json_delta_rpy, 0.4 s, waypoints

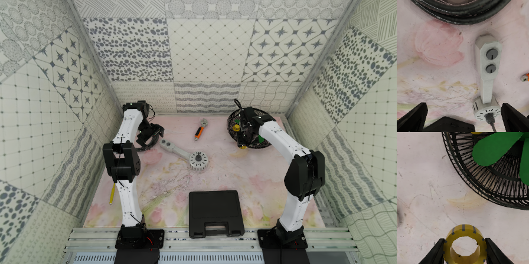R 408 -177 143, 27 3 -96, 8 -100 -1, 47. L 425 285 134, 2 -21 -98, 77 -63 15, 92. Camera -109 61 875, 63 -1 -78, 0 -100 1

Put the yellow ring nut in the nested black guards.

{"right": {"position": {"x": 70.3, "y": -62.1, "z": -4.9}, "rotation": {"roll": -1.2, "pitch": -0.7, "yaw": -10.4}, "grip": 0.38}, "left": {"position": {"x": 0.0, "y": 0.0, "z": 0.2}, "rotation": {"roll": 0.0, "pitch": -0.1, "yaw": 0.0}, "grip": 1.00}}
